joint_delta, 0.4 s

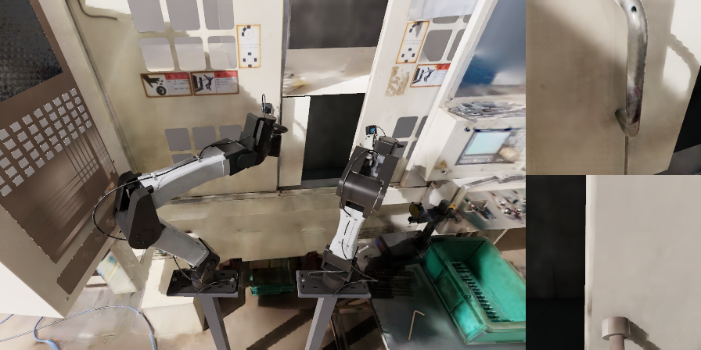R joints -32 87 46 25 -29 -13, 420 -357 356, 97 -2 -23, 0 -100 9, 13. L joints -47 64 62 -18 -33 -11, 307 -2 479, 93 -20 -29, -22 -98 -1, 45. Camera -405 5 903, 78 1 -63, 1 -100 -1

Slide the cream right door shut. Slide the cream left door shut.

R747362380501608589487 L666343465364608521501
